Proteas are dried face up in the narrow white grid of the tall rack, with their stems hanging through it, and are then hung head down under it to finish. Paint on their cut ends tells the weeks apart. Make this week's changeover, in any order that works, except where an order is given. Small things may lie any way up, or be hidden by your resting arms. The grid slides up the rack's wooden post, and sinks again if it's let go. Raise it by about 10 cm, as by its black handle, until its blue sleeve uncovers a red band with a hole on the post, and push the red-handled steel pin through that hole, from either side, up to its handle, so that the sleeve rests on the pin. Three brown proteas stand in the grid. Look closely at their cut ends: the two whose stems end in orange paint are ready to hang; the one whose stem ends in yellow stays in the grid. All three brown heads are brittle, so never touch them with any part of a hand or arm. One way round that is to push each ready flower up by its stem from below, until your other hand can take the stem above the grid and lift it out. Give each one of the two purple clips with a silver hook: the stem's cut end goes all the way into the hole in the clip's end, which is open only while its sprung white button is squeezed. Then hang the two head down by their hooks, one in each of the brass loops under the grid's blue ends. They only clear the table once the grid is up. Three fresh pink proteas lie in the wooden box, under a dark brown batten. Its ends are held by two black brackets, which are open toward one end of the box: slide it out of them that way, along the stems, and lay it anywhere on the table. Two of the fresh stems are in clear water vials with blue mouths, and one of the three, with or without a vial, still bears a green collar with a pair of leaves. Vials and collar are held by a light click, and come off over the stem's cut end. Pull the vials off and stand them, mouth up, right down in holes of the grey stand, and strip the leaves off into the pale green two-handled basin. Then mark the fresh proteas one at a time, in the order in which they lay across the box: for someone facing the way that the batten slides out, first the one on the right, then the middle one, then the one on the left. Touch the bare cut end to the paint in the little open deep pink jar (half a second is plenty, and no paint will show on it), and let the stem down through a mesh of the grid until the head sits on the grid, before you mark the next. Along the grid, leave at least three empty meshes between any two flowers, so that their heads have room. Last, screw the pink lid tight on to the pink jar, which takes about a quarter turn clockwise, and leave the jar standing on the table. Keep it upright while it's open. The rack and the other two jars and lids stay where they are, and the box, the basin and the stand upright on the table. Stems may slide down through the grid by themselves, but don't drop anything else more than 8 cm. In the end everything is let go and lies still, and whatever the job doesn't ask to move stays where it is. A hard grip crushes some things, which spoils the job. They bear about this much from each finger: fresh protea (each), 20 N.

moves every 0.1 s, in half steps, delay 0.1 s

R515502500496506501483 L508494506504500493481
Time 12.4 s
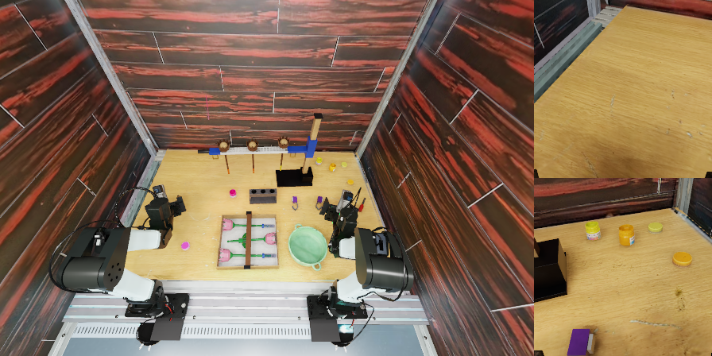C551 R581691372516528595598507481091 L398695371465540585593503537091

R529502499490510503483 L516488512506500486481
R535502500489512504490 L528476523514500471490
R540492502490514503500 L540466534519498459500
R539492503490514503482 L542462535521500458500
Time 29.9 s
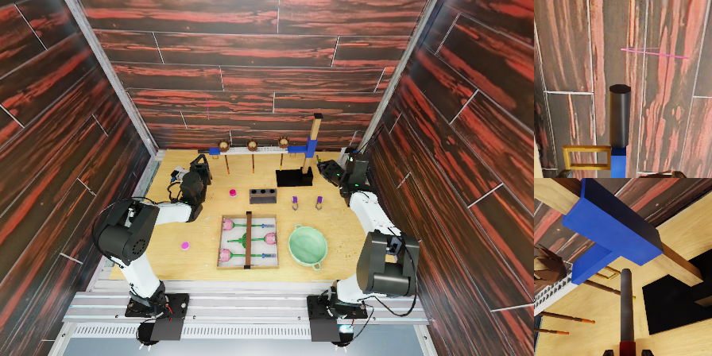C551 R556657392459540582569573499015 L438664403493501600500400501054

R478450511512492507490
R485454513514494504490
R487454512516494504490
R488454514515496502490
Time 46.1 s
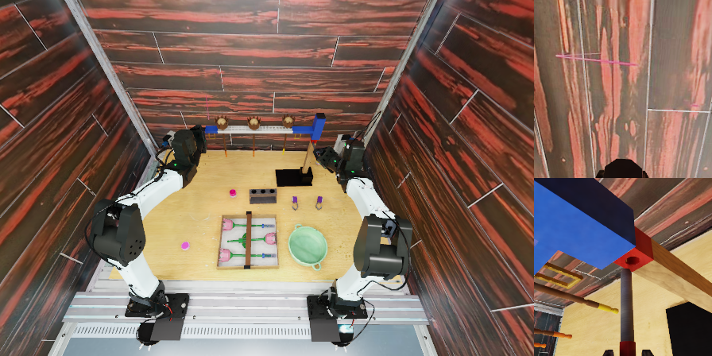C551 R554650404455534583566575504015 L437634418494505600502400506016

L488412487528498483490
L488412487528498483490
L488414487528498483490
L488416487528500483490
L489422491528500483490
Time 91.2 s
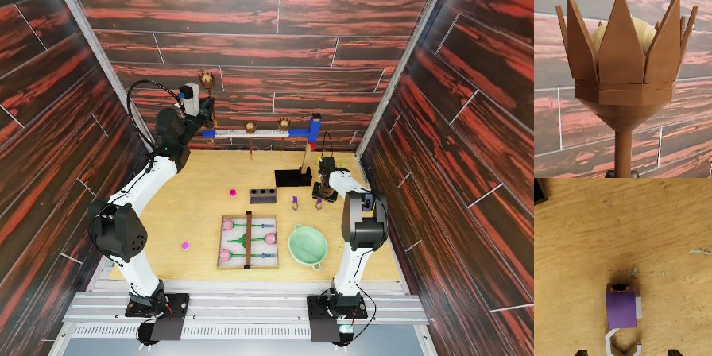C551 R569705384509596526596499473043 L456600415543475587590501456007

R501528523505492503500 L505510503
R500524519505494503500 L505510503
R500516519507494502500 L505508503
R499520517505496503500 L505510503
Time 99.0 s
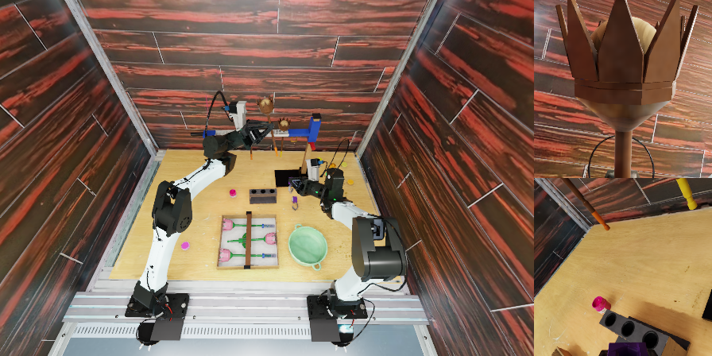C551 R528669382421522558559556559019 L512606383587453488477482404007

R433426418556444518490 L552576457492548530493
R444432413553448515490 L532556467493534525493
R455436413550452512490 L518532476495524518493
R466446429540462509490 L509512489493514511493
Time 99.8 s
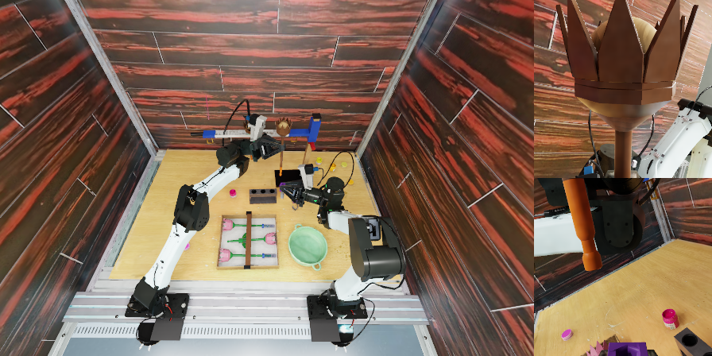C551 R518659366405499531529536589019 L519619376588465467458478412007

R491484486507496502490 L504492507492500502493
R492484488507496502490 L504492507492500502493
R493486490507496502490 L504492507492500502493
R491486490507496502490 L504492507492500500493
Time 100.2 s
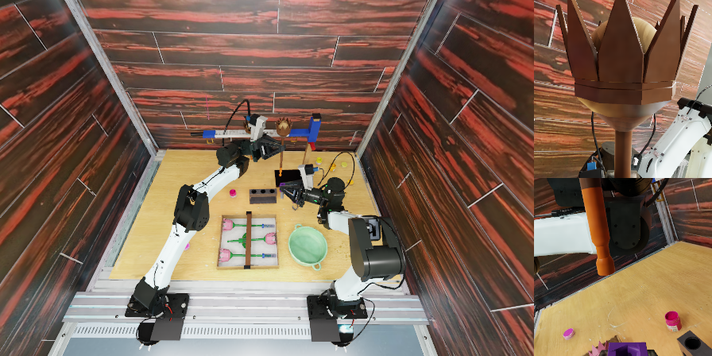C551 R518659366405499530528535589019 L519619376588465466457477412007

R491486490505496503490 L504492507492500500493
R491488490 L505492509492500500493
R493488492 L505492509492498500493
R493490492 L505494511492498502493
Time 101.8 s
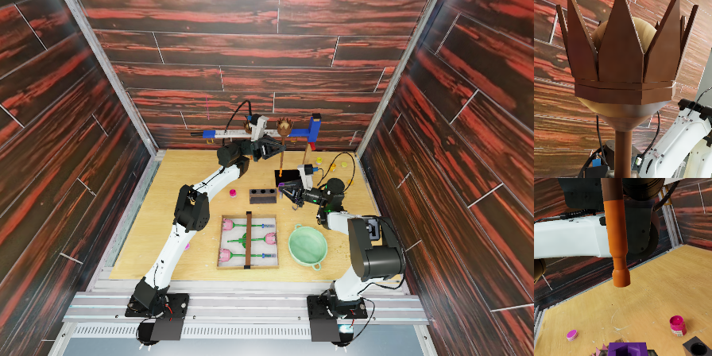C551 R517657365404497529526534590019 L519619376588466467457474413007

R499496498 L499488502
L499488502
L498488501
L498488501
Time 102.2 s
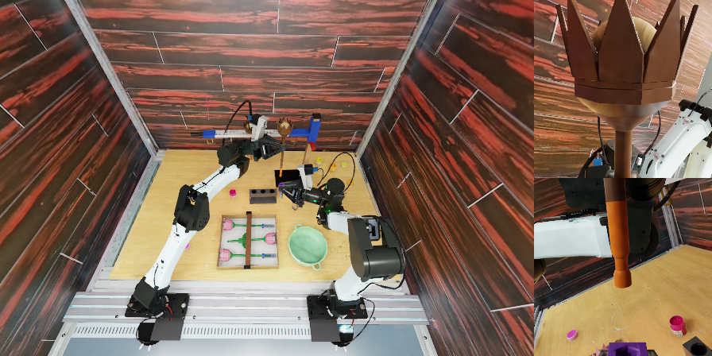C551 R517657365404497529526534590019 L520619377588466467457473414007

L498488501
L496482501
L496478501500498494493
L496478501500498494493
L496478499500498494493
L498488501
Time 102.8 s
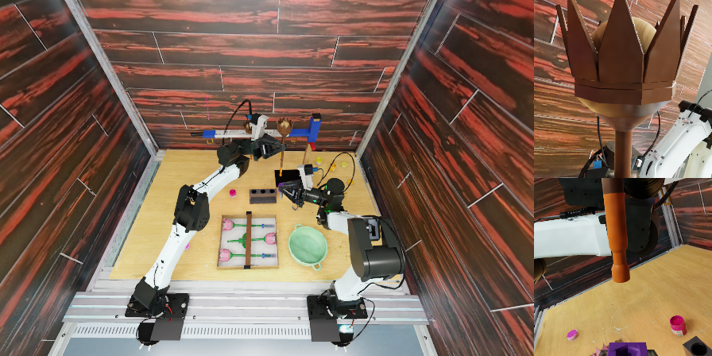C551 R517657365404497529526534590019 L519618376588466467457474413007

L499496502499498498493
L499496502
L499496502
L498492501
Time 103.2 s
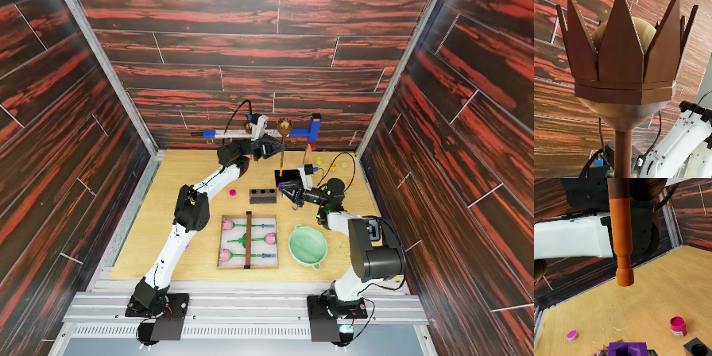C551 R517657364404497529526534590019 L520619377588466467458473414007

L498492501
L498490501
L498488499
L498488499
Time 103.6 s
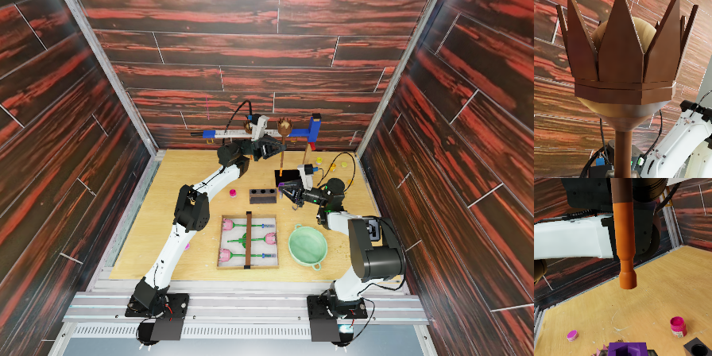C551 R517657364404497529526534590019 L520619377588466468458473413007

L498488499
L498488499
L498488499
L498488499
L498488499
L498488499
L498488499
L498488499
L498488499
L497488497
L497488497
L497488497
L497486497
L497486497
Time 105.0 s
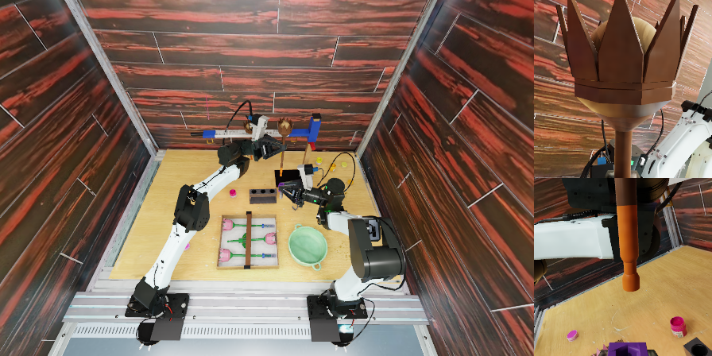C551 R517657364404497529526534590020 L520620377588466468458472414007

L497486497
L497486497
L497486497
L497486497
L494480495
L492476494503500495493
L494476494503500495493
L494476494503500495493
L494484495
L497490497
L497490497
L497490497
L497490497
L497490497
L497490497
L497490497
L497492497
L497490497
L497492497
L497492497
L497492497
L497490497
L497492497
L497492497
L497492497
L497492497
L497490497
L497492497
L497492497
L497490497
L497490497
L497492497
L497492497
L497490497
L497492497
R497494505 L493492498501498496493
R496488507 L489494499502498493493
R495482510 L485494500501496491493
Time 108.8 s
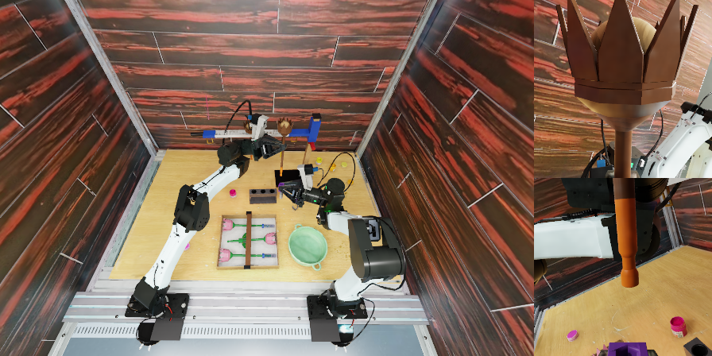C551 R517657364404497528526534590020 L520620378588465469458472414007

R497480509 L484486496505496490493
R495476512 L482486497505496488493
R495476512 L482478495507496488493
R494476514 L479476494508496485493
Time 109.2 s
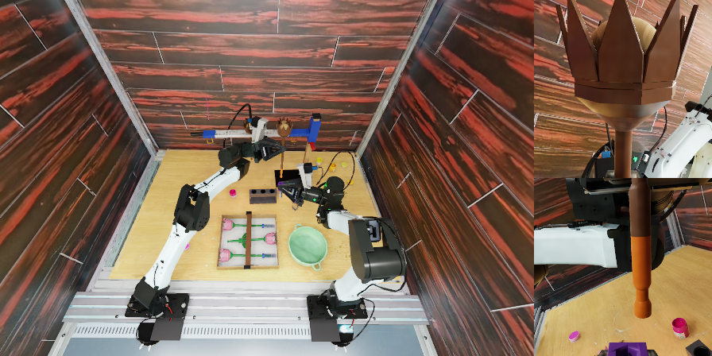C551 R516656365404497528525535590020 L519622378588462470458473413007

R498478513 L482480495507498489493
R499484511 L484482496506498492493
R500488508 L487484498503498495493
R500488508 L487486500
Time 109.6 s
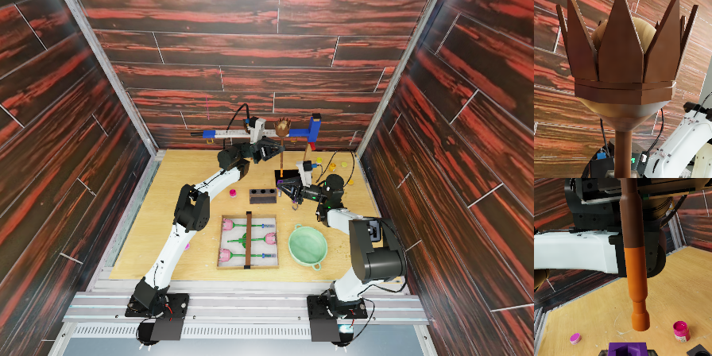C551 R515654365404498527525535590020 L519621377587460469458476412007

R500488508 L487486500
R500488508 L487482500
R500486508 L489482497
R500486508 L489482497
R500488508 L489482497
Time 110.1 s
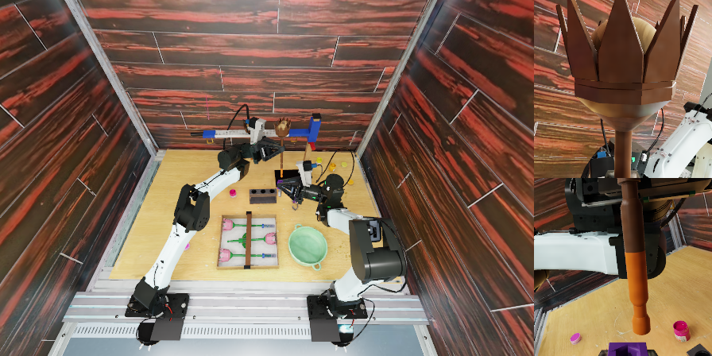C551 R515654366404498527525535590020 L519621377587460470458476412007

R500490506 L487482498
R500492506 L487482498
R500492506 L491482497
R500492506 L491480497
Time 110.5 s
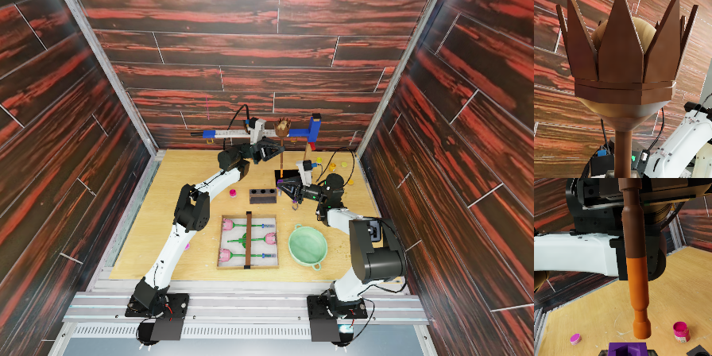C551 R515654366404498527525535590020 L519621377587460470458476412007

R500490506 L491480497
R500490506 L491482497
R500492506 L492480494
R502494506 L492480494
R502494506 L490480495
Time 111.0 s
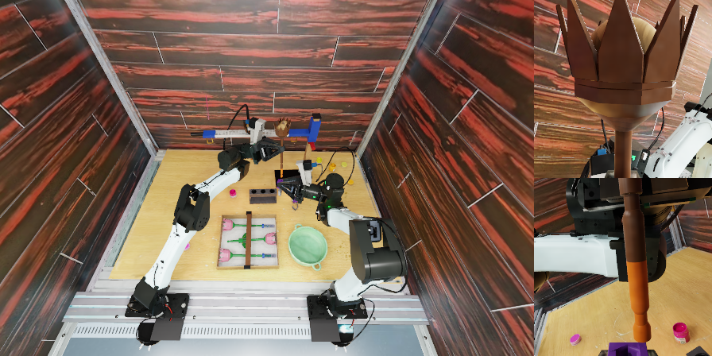C551 R515653366404497527525535590020 L519621377586460470458476412007

R501494504 L491480497
R499494504 L491482497
R501494504 L490482495
R502494506 L490482495
R502494506 L492482494
R502494506 L493480496
R502494506 L491480497
R502494506 L486472494505500494493
R501496504 L483466493505500494493
R501498504 L485466492505500494493
L485470492505500494493
L489476493
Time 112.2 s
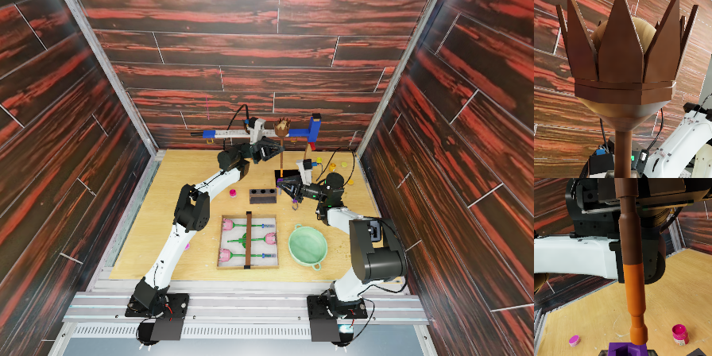C551 R515653366404497527525534591020 L518621377586459470458476412007

L494480494503500497493
L498486492
L498486494
L494486495
L493486498
L495486497
L493486498
L493486498
L493486498
L493486498
L495486497
L495486497
L494488495
L495488497
L494488495
L494488495
L494488495
L496488495
L496488495
L496488495
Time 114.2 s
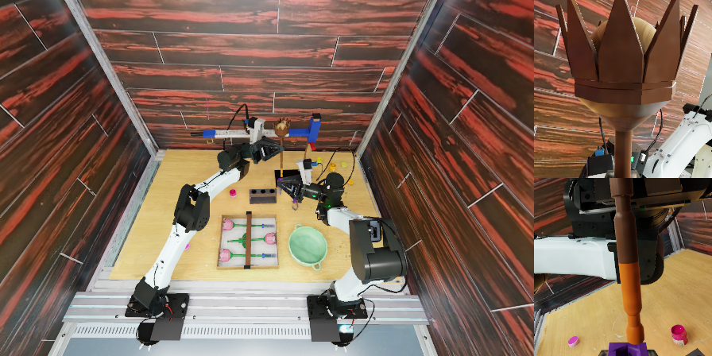C551 R515653366404497528525534590020 L518620377586459470458477412007

L497490497
L497492497
L498494499
L498494499
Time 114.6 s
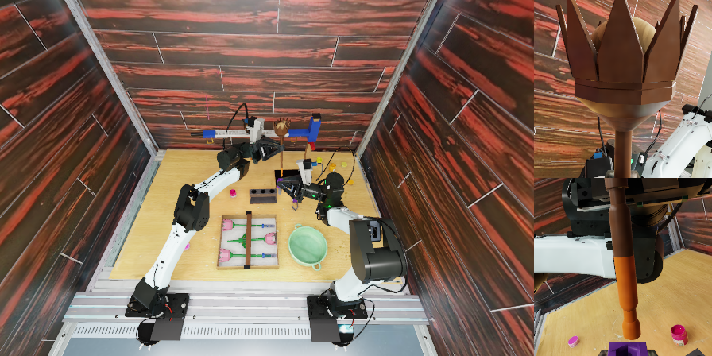C551 R515653366404497528525534590020 L518620377586459470458477412007

L498494499
L498494499
L498494499
L499494498
L499494498
L499494498
L498494499
L498494499
L498494499
R503500503 L499494496
R504502505502502499490 L499494498
R504502505 L499496498
R501504504 L498496499
R501504504 L498494499
R501504504 L498494499
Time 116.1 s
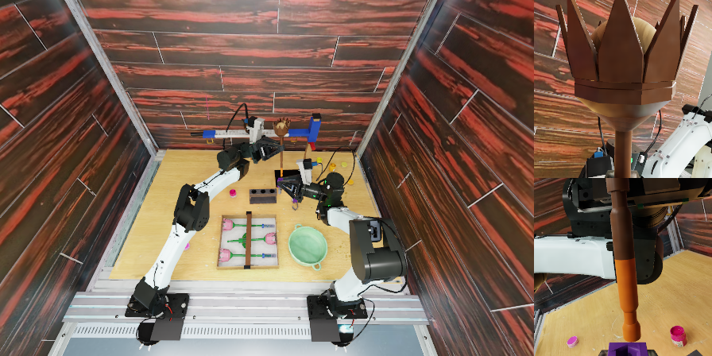C551 R515652367404497528526533591020 L518620377586459469458477412007

R501504504 L499496498
R501504504 L499494496
R501504504 L499496498
R501504504 L498496499
R501504502 L498496499
R501504502 L499496498
R501504502 L499494496
R501506502 L499494498
R501506502 L498496499
R501504502 L498496499
R501504502 L498496499
R501504502 L499496498
R501506502 L499496498
R501506502 L499496498
R501506502 L499496498
R500506500 L499496498
R500504500 L498496499
R502504499 L498496499
R502504499 L498496499
L499496498
L499496498
R501498502 L499496498
R501492502502500499490 L499496498
R499486504504500501490 L499496498
R499482504506502500490 L499494498
R499480502506502500490 L499496498
R499480504506502500490 L499496498
R497476505506502500490 L498496499
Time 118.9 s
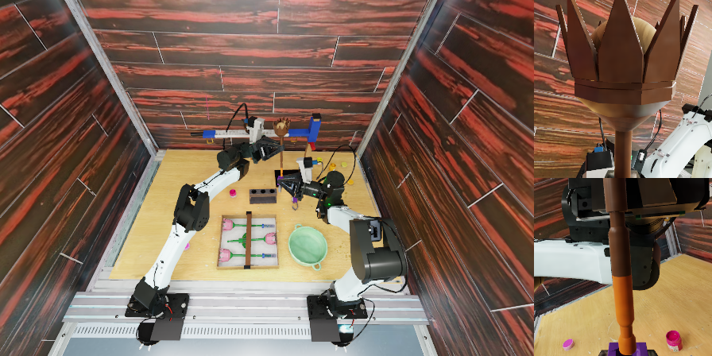C551 R515651368404496529527531591020 L518620377586459469458477412007

R497478503506500500490 L498496499
R496478499506500500490 L499496498
R493476498507498502490 L499496498
R493476498507498502490
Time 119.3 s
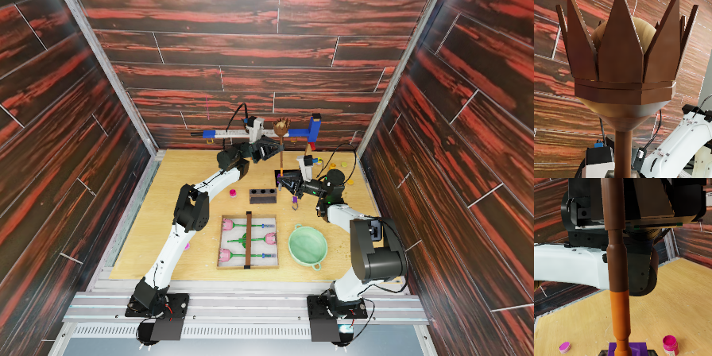C551 R515649369404496529527529592020 L518619377586458470458477412007

R494472500509498501490
R496468499509498501490
R496470499509498501490 L501506498
R496468499509498501490 L503510497502502506493
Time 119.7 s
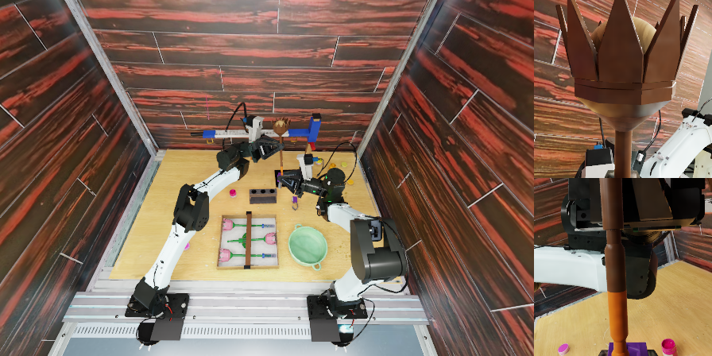C551 R515648369404495529527528592020 L517617377585456470458478412007

R496466501509498501490 L504512499500502506493
R497464503511498503490 L504514499500502506493
R495462506511500503490 L506518500500502506493
R495462506513500502490 L506522500500504508493
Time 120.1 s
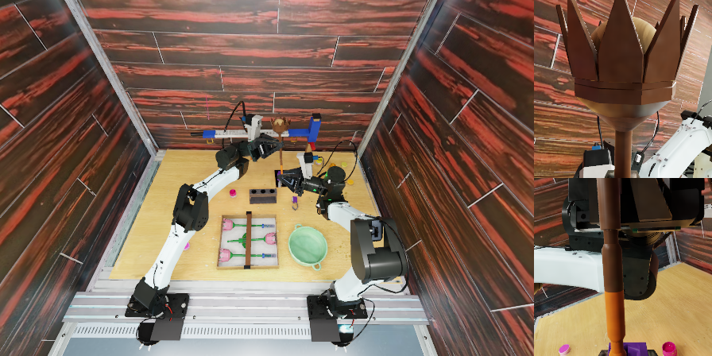C551 R515646369404495528525526593020 L517615376585456470458479412007

R495460506513500502490 L507526502499504509493
R497460505513500502490 L509530503499504511493
R500500500500500500490 L512538505497504511493
R500500500 L512542505496504514493
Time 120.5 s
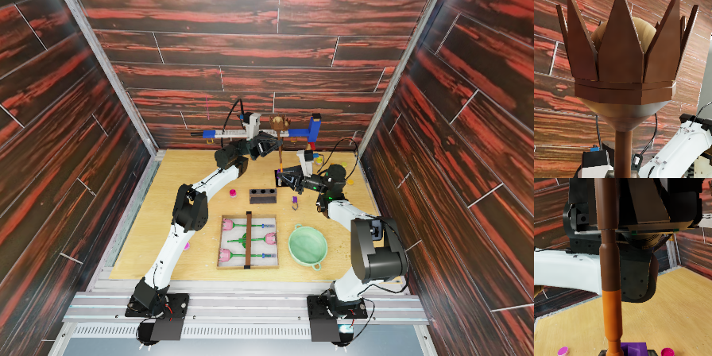C551 R515644370404494527525524594020 L516613376584454470458482411007

L514542506496504514493
L514542506496504514493
L512542507495504512493
L512542507495504512493
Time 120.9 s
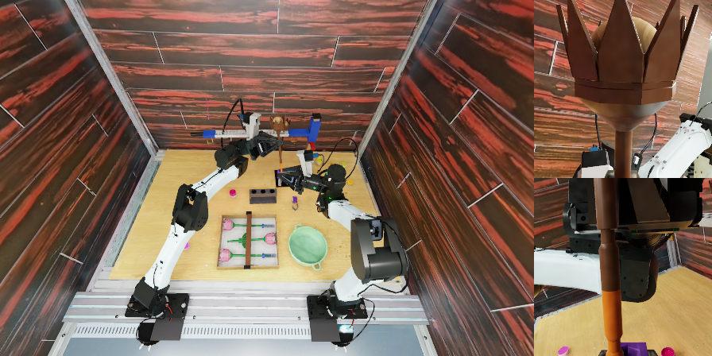C551 R515644370404494527525525594020 L516614376584455470458482411007

L512542507495504512493
L512542507495504512493
L512542507495504512493
L512540507495504512493
L512538507495504512493
L512536507495502510493
L511536507495502510493
L511536507495502510493
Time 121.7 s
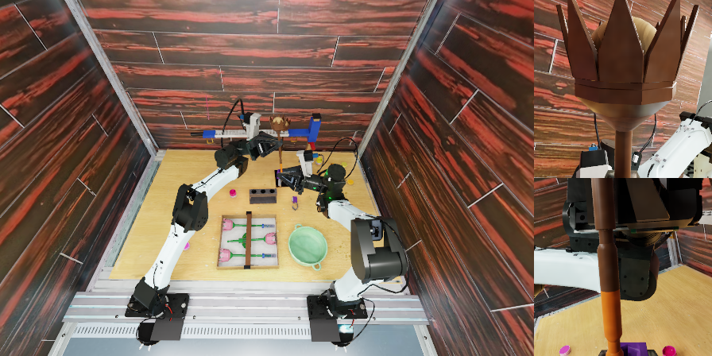C551 R515645370404495527525527593020 L516615376584455470458481411007

R500492500 L510530505497502509493
R500490500506500500490 L509528503499502509493
R500490500 L509528503499502509493
R500490500506500500490 L509528503499502509493
R500490500506500500490 L509528503499502509493
R500490500506500500490 L509528503499502509493
R500490500 L509528503499502509493
R501500498502500501490 L509526503499502509493
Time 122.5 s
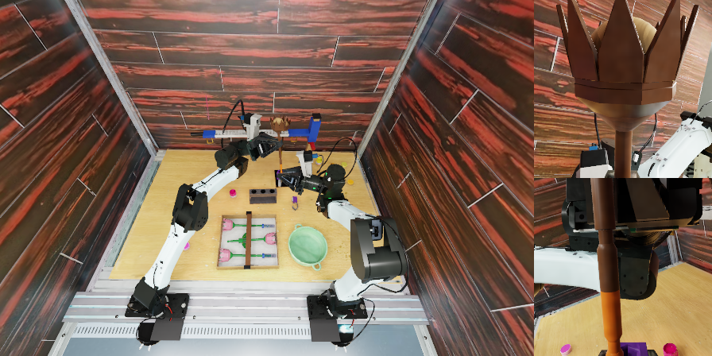C551 R515646370404495527525527593020 L516615376584455470458480411007

R502510493 L509526503499502509493
R503522491498502501490 L509526503499504509493
R504534486494502502490 L509526503498502507493
R504542486492502500490 L507520504497502505493
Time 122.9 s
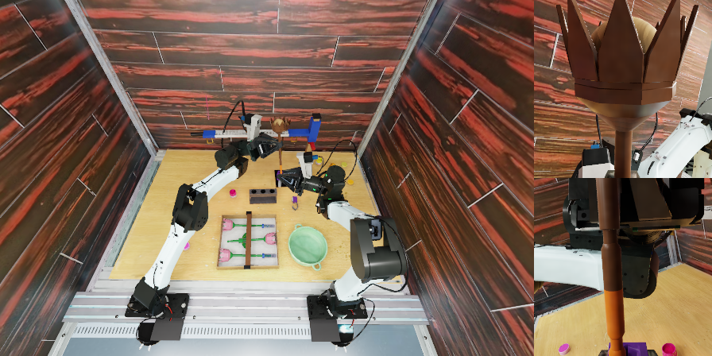C551 R515647369404495527525525593020 L517616376585459469458480411007

R504546486487500500490 L507516508
R503542489487500500490 L505510509
R503546489483498499490 L504506511493498496493
R503550489481498500490 L504502511492498494493
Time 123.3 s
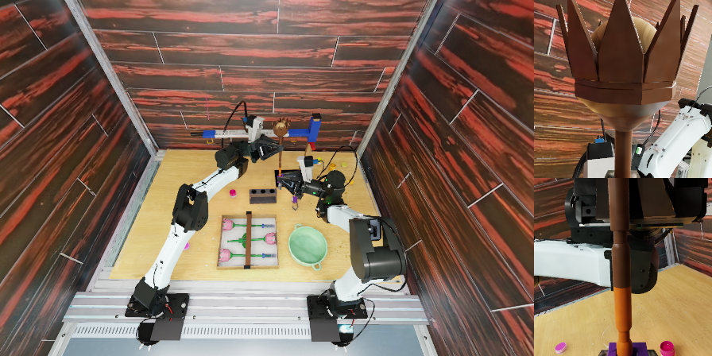C551 R515649368404494529526524594020 L517619375586462467457480412007

R503554491479498498490 L502500512492498494493
R503556491479498498490 L501496510494498494493
R503556491477498499490 L502494512493496492493
R501560489477498499490 L500494513493496492493
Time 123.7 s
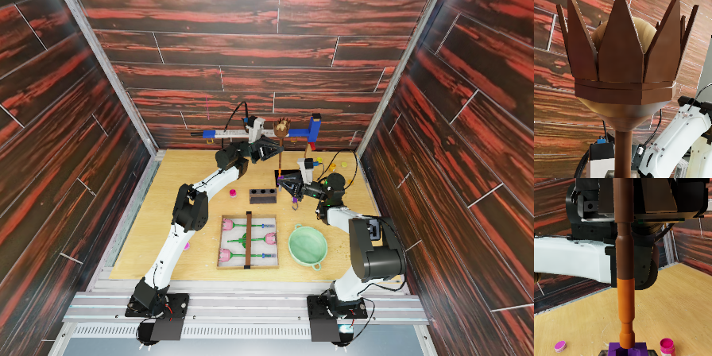C551 R516651367405494529527524593020 L517619375587463467457479412007

R501556489477496499490 L500492513493496492493
R501550491479496498490 L500490513493496490493
R500544492479496498490 L499490511493496490493
R500540492479496498490 L499488511493496490493
